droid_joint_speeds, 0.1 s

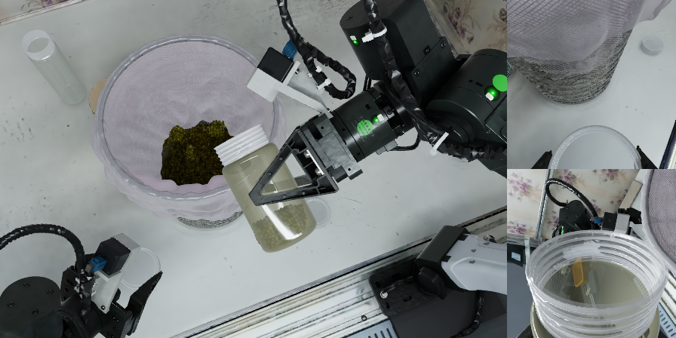R joints 26 66 75 -56 -65 27, 146 -57 360, -14 94 -32, 38 -25 -89, 61. L joints -37 32 25 -31 16 10, 155 125 156, 45 -68 -58, -83 -56 1, 57. Camera 13 9 835, 31 -12 -94, -35 -94 0

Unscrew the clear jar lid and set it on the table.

[0.02, 0.60, 0.65, -0.28, 0.04, 1.24, 0.78, 1.21, 0.86, -0.44, 1.14, 0.78, 0.93, 0.82]
